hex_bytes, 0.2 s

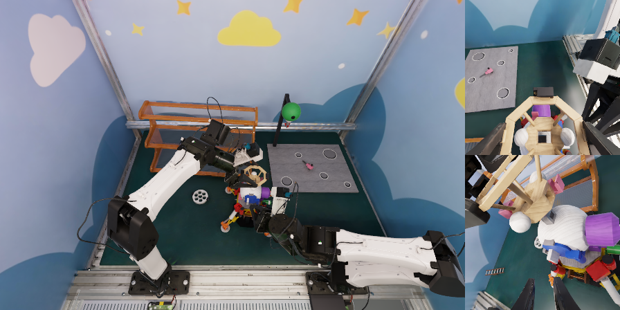R 90 664 323, -50 41 76, 78 59 19, 18. L 83 586 403, 86 50 -9, -10 0 -99, 78. Camera 882, 2 77 64, 100 -2 0

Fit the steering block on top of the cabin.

800800800800800800CC07FA7FC80680080080056D
